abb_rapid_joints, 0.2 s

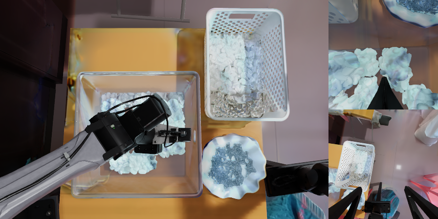R joints -13 76 98 -83 -6 -12, 278 -447 319, 47 1 -88, 1 -100 0, 92. L joints -62 119 82 -34 17 34, 173 -19 34, -10 -40 -91, -98 17 4, 0. Camera 165 -30 651, 13 -1 -99, -13 -99 0
T_ROB_R: MoveAbsJ [-13.0,76.4,98.1,-83.5,-5.9,-12.3], vmax, fine, tool0;
T_ROB_R: g_MoveTo 92.0;
T_ROB_L: MoveAbsJ [-62.3,119.3,82.1,-33.5,16.8,34.0], vmax, fine, tool0;
T_ROB_L: g_MoveTo 0.0;

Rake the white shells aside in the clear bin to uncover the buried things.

T_ROB_L: MoveAbsJ [-63.3,115.9,74.0,-19.4,18.4,29.9], vmax, fine, tool0;
